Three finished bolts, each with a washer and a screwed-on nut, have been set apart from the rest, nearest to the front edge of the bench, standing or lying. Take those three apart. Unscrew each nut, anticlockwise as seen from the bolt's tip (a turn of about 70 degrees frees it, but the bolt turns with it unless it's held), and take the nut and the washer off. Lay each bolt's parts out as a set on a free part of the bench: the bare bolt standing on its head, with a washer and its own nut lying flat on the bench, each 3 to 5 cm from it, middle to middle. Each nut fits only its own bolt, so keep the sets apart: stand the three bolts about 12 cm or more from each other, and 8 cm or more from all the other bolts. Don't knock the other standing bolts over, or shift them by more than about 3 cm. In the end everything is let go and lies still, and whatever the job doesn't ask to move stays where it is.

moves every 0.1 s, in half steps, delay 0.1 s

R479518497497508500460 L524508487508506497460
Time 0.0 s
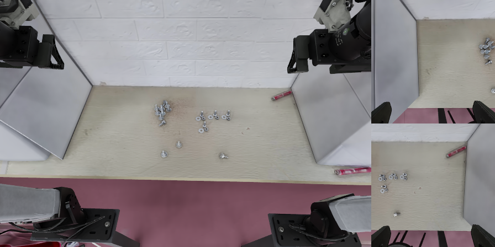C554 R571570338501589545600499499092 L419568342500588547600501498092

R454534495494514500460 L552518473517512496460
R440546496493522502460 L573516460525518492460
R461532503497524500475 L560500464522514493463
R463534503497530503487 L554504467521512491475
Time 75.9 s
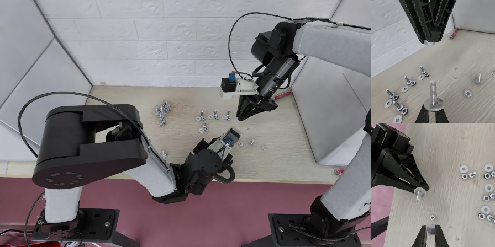C554 R541613338458588479484516597012 L531624331551519584578529445009

R551544575523500464490
R556542576523500461490
R551538573520500464490
R555540574521500463490
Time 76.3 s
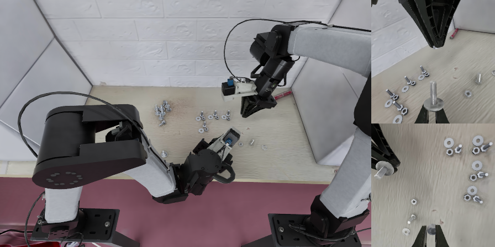C554 R548620347471595487486510599012 L531624331551519584578529445009

R556542576523500461490
R554538572521500463490
R554544560517500462490
R552548547514500465490
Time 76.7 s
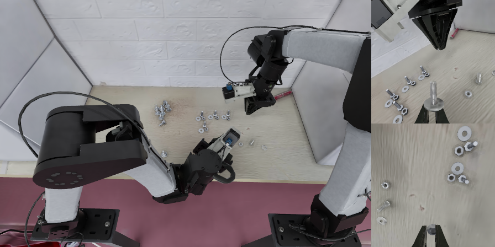C554 R555627356486599495487503599012 L531624331551519584579529446009

R548548539510500467490
R543544524505502473490
R533546510500500479490
R525544505497500485490
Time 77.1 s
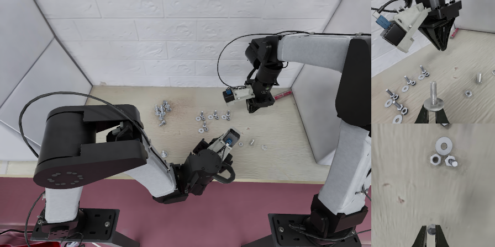C554 R559633361497600502488498599012 L531624331551519584579530446009

R519542503498500487490
R516540503498500490490
R514536502498500490490
R514530502499500492490
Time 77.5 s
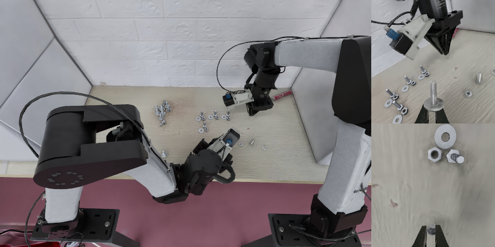C554 R561637362499600502488498599012 L531624331551519584579530446009

R510528501498500493490
R504526498497500495490
R501526498497500497490
R501524498
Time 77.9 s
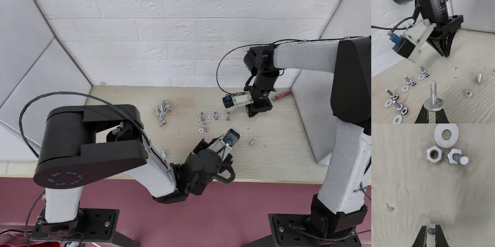C554 R561639362499600502487498599012 L531624331551519584579530446009

R503520497
R503518497
R503518497
R503516500
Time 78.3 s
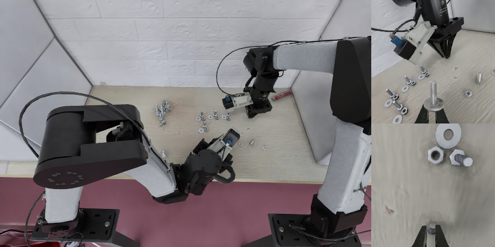C554 R561640362499600502487498599012 L531624331551519584579530446009

R503516500
R502514501
R503514500
R502514501
R503514500
R503514500
R503514500
R503514500
R503514500
R502512501
R502508501
R502504501
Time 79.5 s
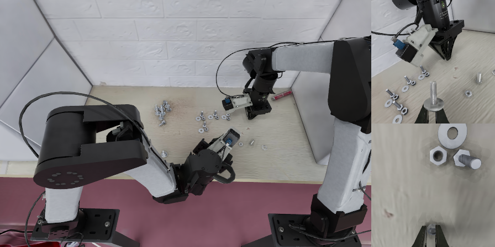C554 R561642361499600500487500599012 L531624331551519584579530446009

hold
hold
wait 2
R502500501500500497515
R502500501500500497515
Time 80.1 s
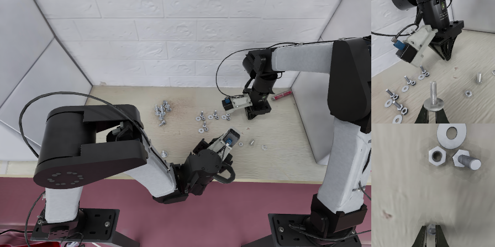C554 R561642362499600501487499599014 L531624331551519584579530446009

R502500501500500497512
hold
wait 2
R495452509507498498500
R489404517515496497500
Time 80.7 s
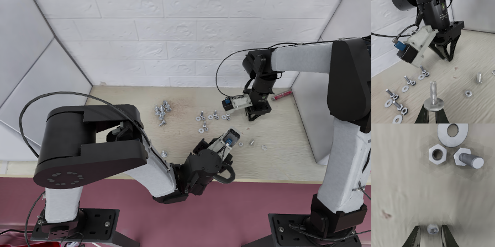C554 R561642361500600500487500599026 L531624331551519584579530446009

R472396502513496509500
R453398484510498522500
R445412463502498531500
R438426452496498536500
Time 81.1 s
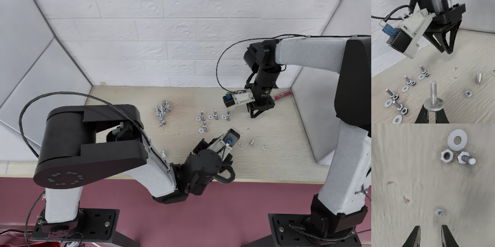C554 R560633358499600499486501599026 L531624331551519584579530446009

R433432440490500539500
R431436430489500541500
R446448446494500532500
R447448445491502532500
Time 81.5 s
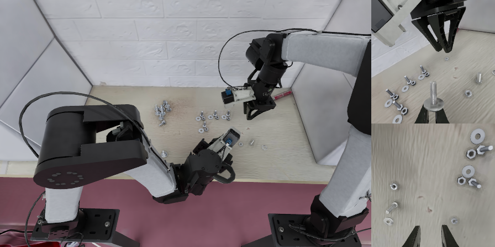C554 R552626350484598493485505599026 L531624331551519584579530446009

R444446436487502534500
R437440425486500538500
R432434423486500541500
R433434422485502542500
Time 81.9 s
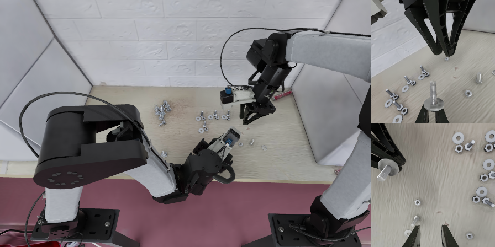C554 R545620340469594484483511598026 L531624331551519584579530446009

R436438427485502540500
R452450446488502532500
R455474464496502523500
R458494472499502517500
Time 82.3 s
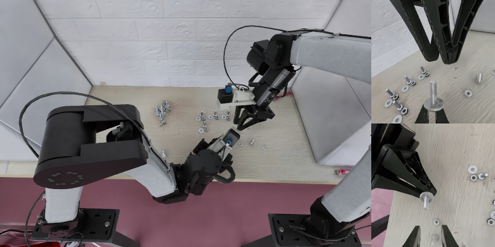C554 R539616332458588479482515597026 L531624331551519584579530446009

R464498477501502514500
R473498482499502510500
R480496486498502506500
R482498487
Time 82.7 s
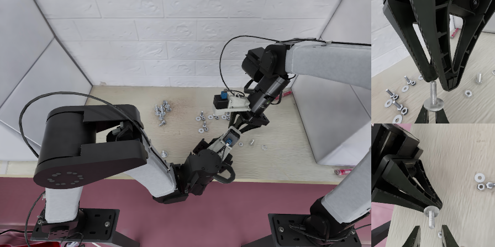C554 R536620330456587477481516597026 L531624331551519584579530446009

R483502489496502505500
R483504489
R485502490
R490500494496502505500
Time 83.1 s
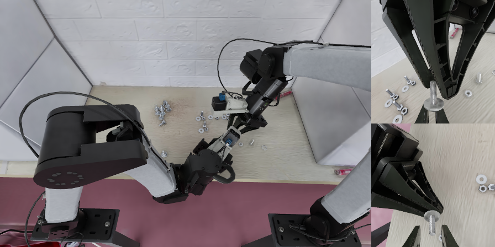C554 R535621329456587477482516597026 L531624331551519584579530446009

R497498497495504503500
R497496500496504505500
R496496499496504505500
R494494498499504504500
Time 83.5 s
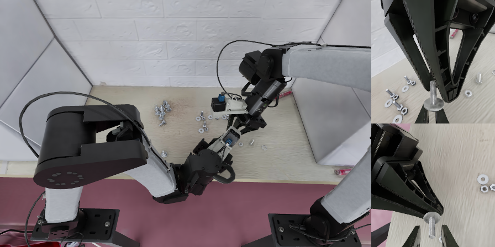C554 R535622329456587477482517597026 L531624331551519584579530446009

R494494498499504504500
R494494498496504505500
R495492496
R494492498
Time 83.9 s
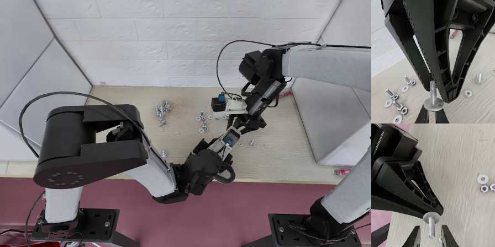C554 R535622329456587477482517597026 L531624331551519584579530446009

R494492498
R494492498
R494492498
R494492498
R494494498
R496494499
R498496499
hold
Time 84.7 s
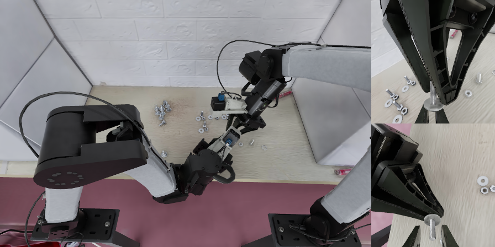C554 R534621329455586476483518597026 L531624331551519584579530446009

hold
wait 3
R500498500502500501474
R500498500502500501474
R501498498500500500493
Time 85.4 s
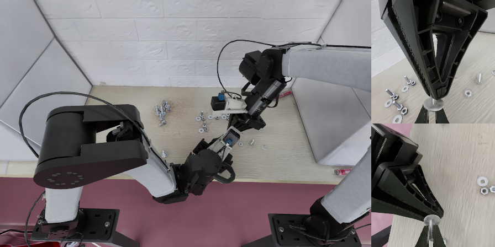C554 R534621329454586477483518597005 L531624331551519584578530446009

hold
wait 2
L500500500500500500518
L500500500500500500518
L500500500500500500513
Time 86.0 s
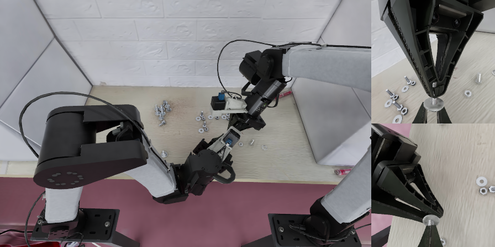C554 R534621329454586477483517597003 L532624331551519584578530446019

hold
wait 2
R507478511504500501498 L492486488501500496500
R513456522506500502498 L482474474502500491500
R533464544514500493498 L474482478493500499500
